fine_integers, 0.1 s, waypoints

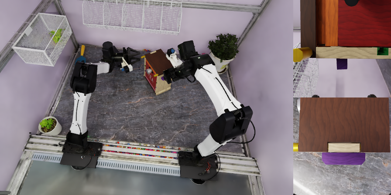R 367 -132 237, 42 28 -87, 56 -83 0, 88. L 544 73 165, 19 -98 0, 0 0 -100, 46. Camera -160 -30 888, 50 3 -87, 10 -100 2
36652,-13185,23687,-27707,-8416,-7433,8844,54412,7329,16478,-2067,21251,-21212,4577

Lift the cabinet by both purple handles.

36623,-13274,23842,-27748,-8297,-7362,8896,54269,7549,16927,-2048,21205,-21177,4652
